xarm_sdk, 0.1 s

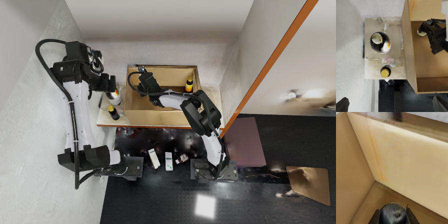R 432 149 474, 74 42 -53, 49 -87 0, 26. L 268 274 674, 46 1 -89, -1 -100 -1, 92. Camera -154 -14 1269, 46 3 -89, 4 -100 -1
right.set_servo_cartesian([432.4, 149.1, 474.0, 179.7, -58.1, 29.7])
right.set_gripper_position(242)
left.set_servo_cartesian([267.9, 274.4, 674.3, -179.1, -27.6, -0.7])
left.set_gripper_position(850)

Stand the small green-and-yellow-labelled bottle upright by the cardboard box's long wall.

right.set_servo_cartesian([446.6, 151.7, 469.8, 180.4, -58.9, 30.3])
right.set_gripper_position(0)
left.set_servo_cartesian([267.9, 274.3, 674.4, -179.1, -27.6, -0.8])
